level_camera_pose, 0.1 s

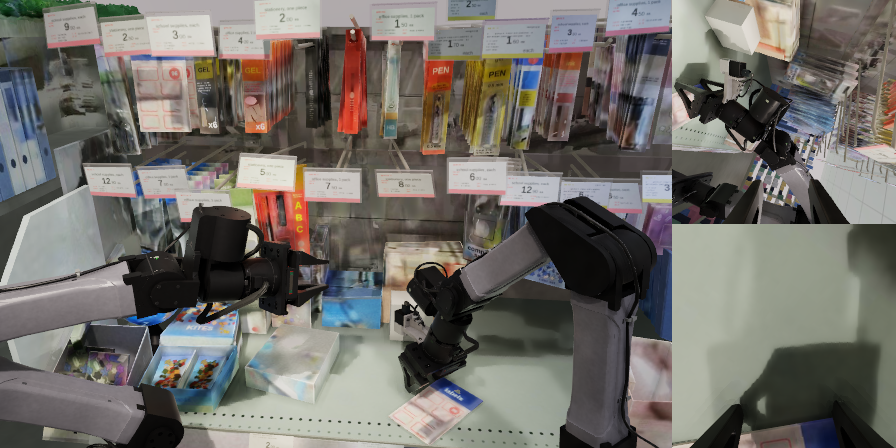R 169 627 750, -18 95 26, 85 2 52, 66. L -25 357 671, 79 24 56, 4 -94 34, 35. Camera 642, 0 38 93, 100 0 0
R542657437482595526585502552066 L494589418579524556504406534035

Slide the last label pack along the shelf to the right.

R551660432492596525595500530066 L494590418579525556505406535036
